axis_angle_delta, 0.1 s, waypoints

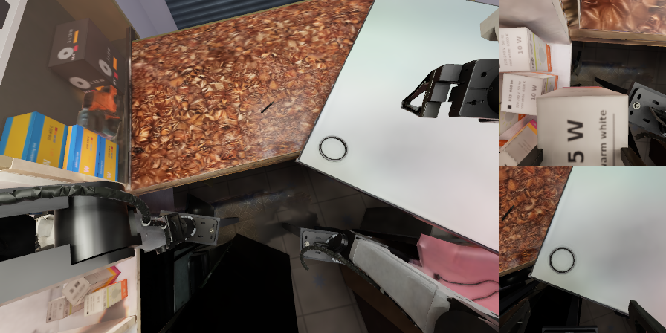R 276 -285 315, 46 -1 -89, -2 -100 0, 93. L -39 421 137, 31 12 -95, 39 -92 1, 56. Camera 65 -6 567, 28 10 -95, 12 -99 -7

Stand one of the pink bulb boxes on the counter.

right position: 0.0 0.0 0.0
left position: 6.2 -1.3 0.0; rotation: -0.55 0.05 0.84 1.8; gripper: 5.4
